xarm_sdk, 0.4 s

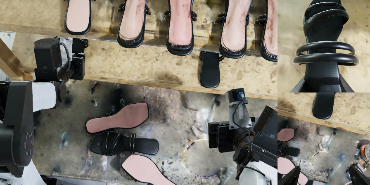R 265 -235 300, 56 11 -82, 21 -98 1, 86. L 443 201 264, 74 -7 -67, -7 -100 2, 49. Camera 55 -22 1069, 34 3 -94, 9 -100 0
right.set_servo_cartesian([265.0, -234.7, 300.0, 179.3, -34.6, 12.4])
right.set_gripper_position(775)
left.set_servo_cartesian([443.2, 201.2, 264.5, 178.4, -48.3, -2.9])
left.set_gripper_position(442)

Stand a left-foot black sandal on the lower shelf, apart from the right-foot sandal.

right.set_servo_cartesian([264.9, -234.7, 300.0, 179.4, -34.6, 12.4])
right.set_gripper_position(777)
left.set_servo_cartesian([448.0, 200.0, 256.7, 177.0, -47.3, -2.9])
left.set_gripper_position(71)
